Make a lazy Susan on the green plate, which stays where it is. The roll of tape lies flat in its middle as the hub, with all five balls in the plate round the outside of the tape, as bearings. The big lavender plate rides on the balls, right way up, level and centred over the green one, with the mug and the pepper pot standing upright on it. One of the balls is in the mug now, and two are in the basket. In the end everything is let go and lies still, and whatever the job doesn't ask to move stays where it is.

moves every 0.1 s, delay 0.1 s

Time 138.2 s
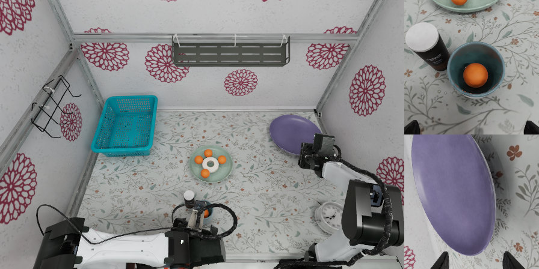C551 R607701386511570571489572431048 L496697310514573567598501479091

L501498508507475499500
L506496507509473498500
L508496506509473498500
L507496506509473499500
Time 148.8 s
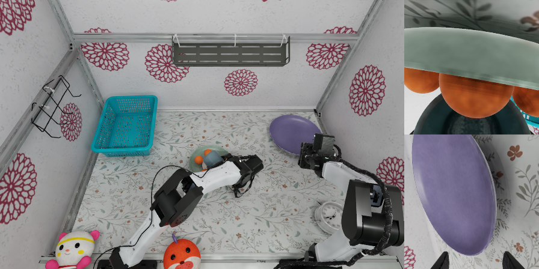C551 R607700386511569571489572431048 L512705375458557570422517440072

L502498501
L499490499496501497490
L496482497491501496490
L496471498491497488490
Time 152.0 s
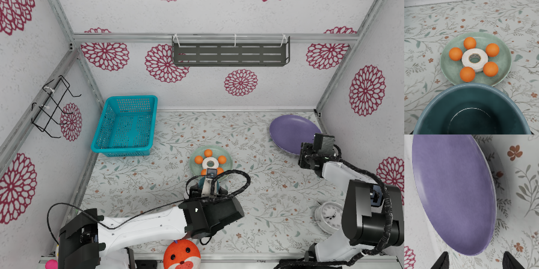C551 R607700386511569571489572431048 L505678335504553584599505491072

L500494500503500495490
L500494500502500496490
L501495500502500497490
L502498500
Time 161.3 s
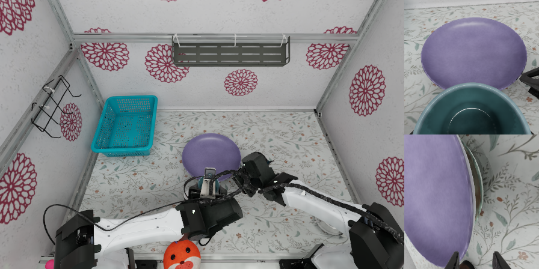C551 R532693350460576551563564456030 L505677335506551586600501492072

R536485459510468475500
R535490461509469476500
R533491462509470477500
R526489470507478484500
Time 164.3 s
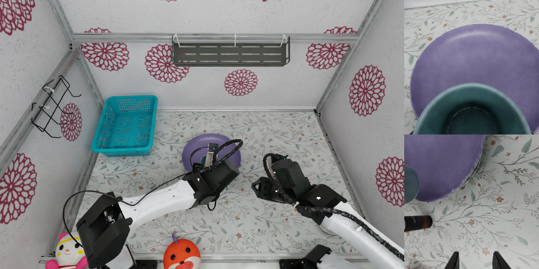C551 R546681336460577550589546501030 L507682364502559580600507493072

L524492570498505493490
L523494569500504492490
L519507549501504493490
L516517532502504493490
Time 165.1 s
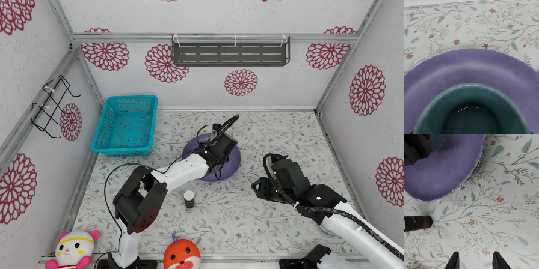C551 R546681336460577550589546501030 L511692386502563578600505494072

L508507506501503495490
L508501506502503495490
L508496506502503495490
L508494506502503494490
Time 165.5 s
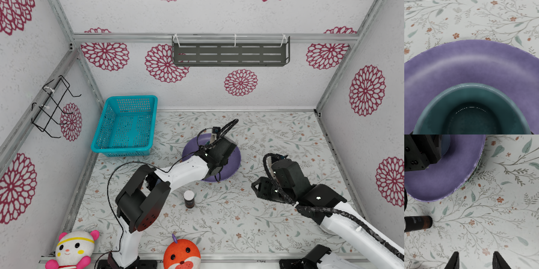C551 R546680336460576551589546501030 L510696386501564577600505494072

L508494506502503495490
L508494506502503495490
L507495506502503495490
L504496504502502497490
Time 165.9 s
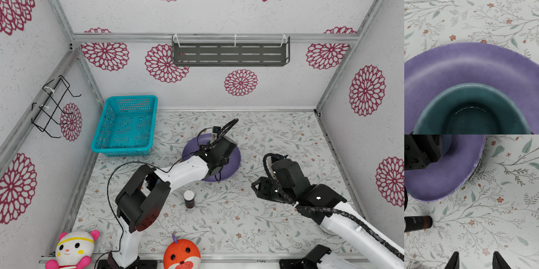C551 R546680336460576551589546501030 L512695387504563578600502492072

L502498503
hold
hold
hold
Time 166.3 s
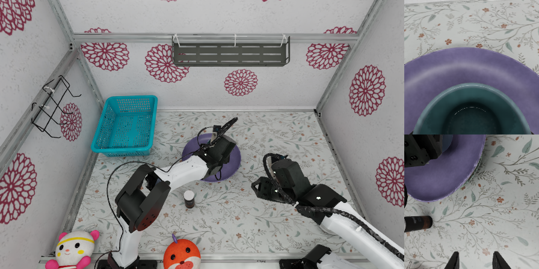C551 R546680336460576551589546501030 L513694387506562578600501491072

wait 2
L500502500
L500504501500500499490
L500507500
L499511499499500500490
L499509500
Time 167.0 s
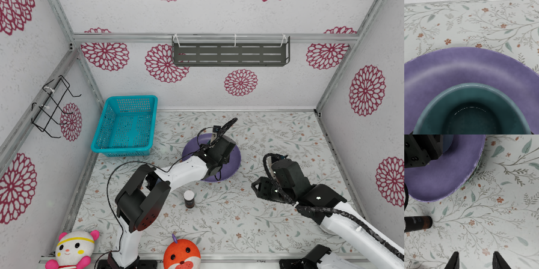C551 R546680336460576551589546501030 L512696387507562578600501491072

L500506500
L501504501
L501503501
L500503500
L500503500
L500502500500500500520
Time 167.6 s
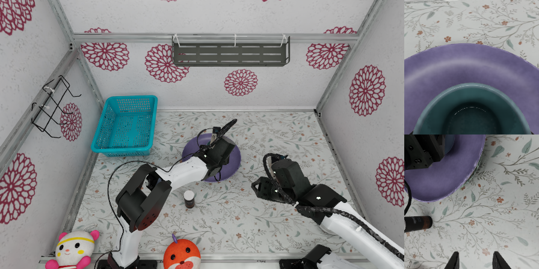C551 R546680336460576551589546501030 L512697387507562578600501491072

L500502500500499500520
L500503500500499500515
L498505498
L498505498
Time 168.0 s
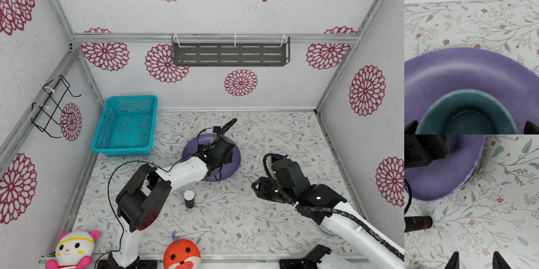C551 R546680336460576551589546501030 L513696388508561579600499491091

L498505498
L495499491497500504500
L493491485495500505500
L494473477496503504500
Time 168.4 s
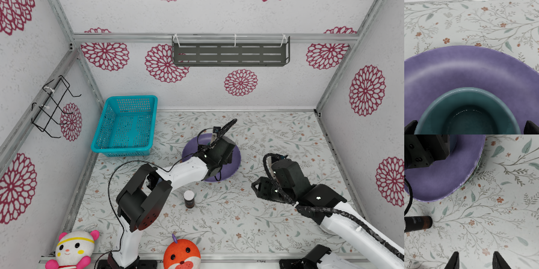C551 R546680336460576551589546501030 L512697387506563578600502491091

L498451471499506501500
L491444457502512497500
L485451443503518496500
L472479431500521499500
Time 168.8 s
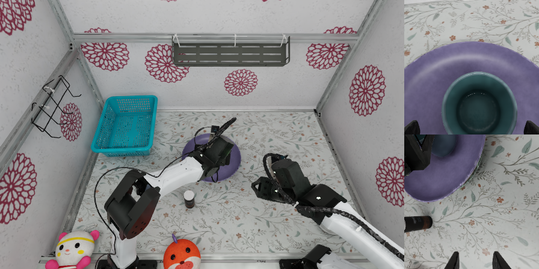C551 R546680336460576551589546501030 L507686376510563577599502485091

L470496431498523500500
L470505430497523501500
L469506430496523500500
L469505430496523500477
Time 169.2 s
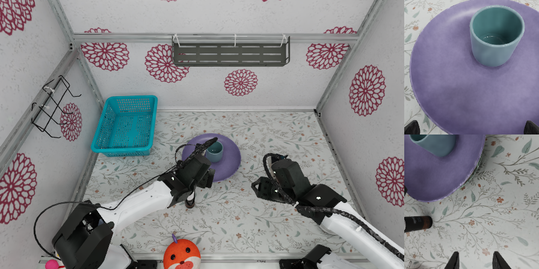C551 R546680336460576551589546501030 L493689354522567571595503468091

L467509430495523501477
L467513432494522502487
L466517433493521504500
L473514440496521501500
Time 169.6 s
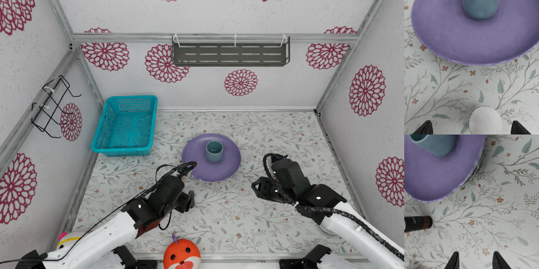C551 R546680336460576551589546501030 L481690334535568564587501451069

L477512446499521499500
L487516467500516498500
L496521486500512499500
L503519495499508501500
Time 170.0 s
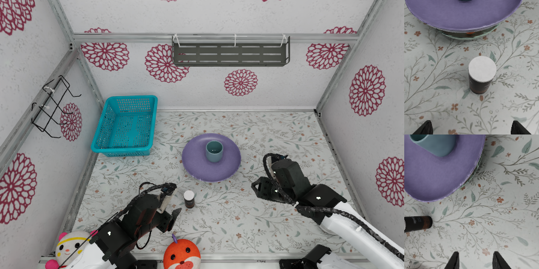C551 R546680336460576551589546501030 L473693324544565561581500441069

L506509497500507499500
L509495499503506497500
L509492500503505496500
L507493499503504497500
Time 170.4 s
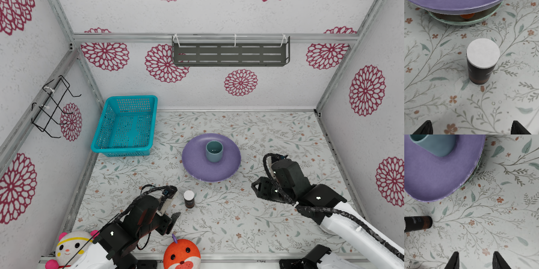C551 R546681336460576551589546501030 L473697323544568559580500440069

L507494499502504497500
L506495499502504498500
L504497499501503498500
L502498499
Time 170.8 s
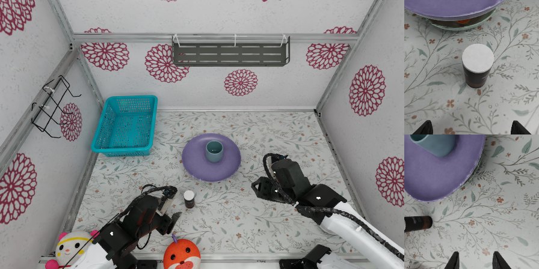C551 R546681336460576551589546501030 L475696323548566558578500437069

hold
hold
hold
hold
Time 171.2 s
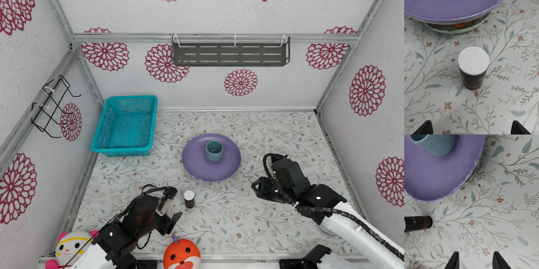C551 R546681336460576551589546501030 L475695323549565558577499436069

hold
L508499511503499498500
L518497521507500495500
L523502527506500496500
L524504528505500496500
L524503526505500496500
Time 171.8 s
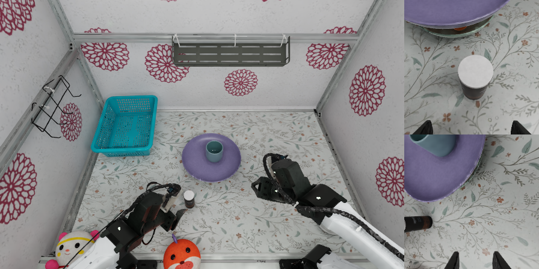C551 R546681336460576551589546501030 L479699328549565558577499436069

L524503524505500496500
L523505522504500497500
L521505522504500497500
L516509518502499499500
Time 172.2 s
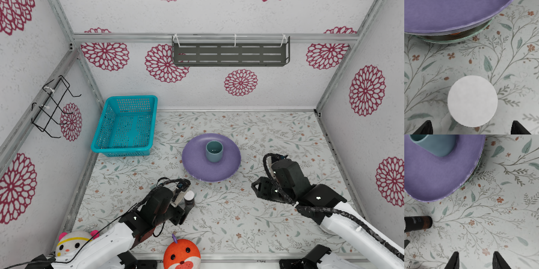C551 R546681336460576551589546501030 L485705334549566556576499435069

L512510514501499500500
L509503510
L507496508
L506492506503499498500
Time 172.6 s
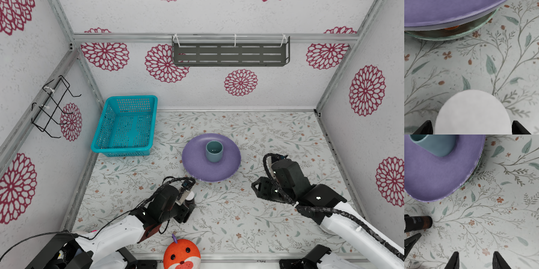C551 R546681336460576551589546501030 L486710336549568555576499435069

L505493505
L504494504
L504495504
L503495504501499499461
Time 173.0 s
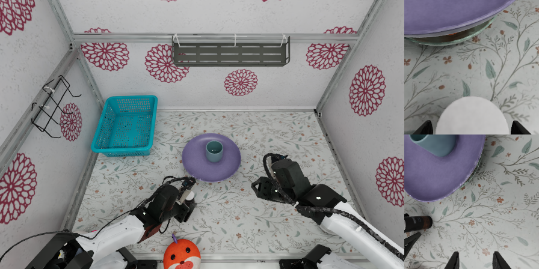C551 R546681336460577551589546501030 L487709336549567556576499435069

L503495504501498499461
L502495503501499499480
L501497502500499499492
L501498502500499499492
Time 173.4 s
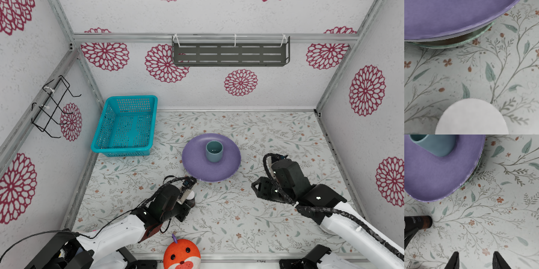C551 R546681336460577551589546501030 L488708337549566557576500435039

L500498501500500500492
L495497495496500503490
L491495489493500506490
L491478488493500506490
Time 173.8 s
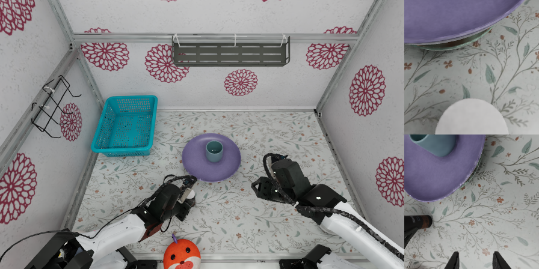C551 R546681336460577551589546501030 L488707337548567556576499436039

L491466488494500505490
L497449501496499503490
L501441512498499502490
L508448533499498501490
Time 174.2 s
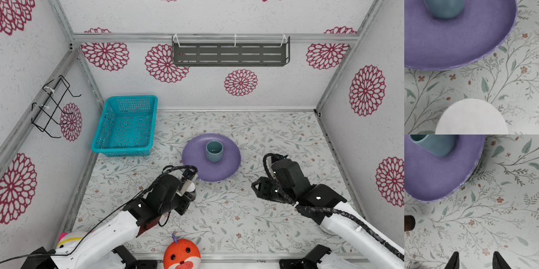C551 R546681336460577551589546501030 L490687340549565558577499436039

L512459549500497500490
L516479561499497501490
L519486565499497501490
L519496558501498500490
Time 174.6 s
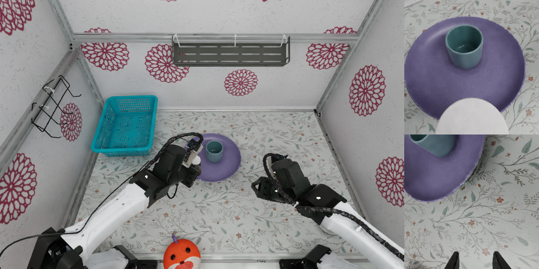C551 R546681336460577551589546501030 L495675360545564562582499442039

L518504551504499498490
L512520532503500498490
L509530520
L505527510502501499490
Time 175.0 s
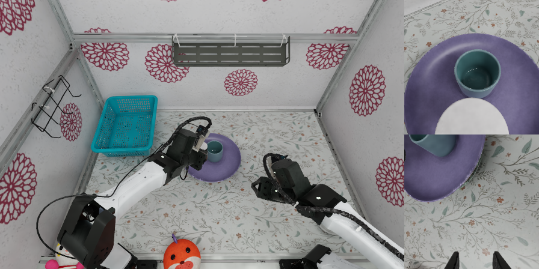C551 R546681336460577551589546501030 L501680373544564564583499444039

L502527503501501500490
L500526500499501501490
L500526498498501501490
L500521497
